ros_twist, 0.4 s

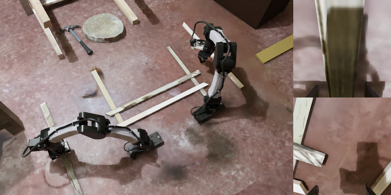R 290 -376 102, 4 -2 -100, 39 -92 3, 55. L 172 632 17, 0 -1 -100, 1 -100 1, 56. Camera -378 419 1292, 44 -24 -87, -49 -87 0

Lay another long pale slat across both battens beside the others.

right_twist: {linear: {x: 0.005, y: -0.125, z: -0.011}, angular: {x: 0.00, y: 0.01, z: -0.47}}
right_gripper: {position: 0.056}
left_twist: {linear: {x: 0.000, y: 0.000, z: -0.001}, angular: {x: 0.00, y: 0.00, z: 0.00}}
left_gripper: {position: 0.015}
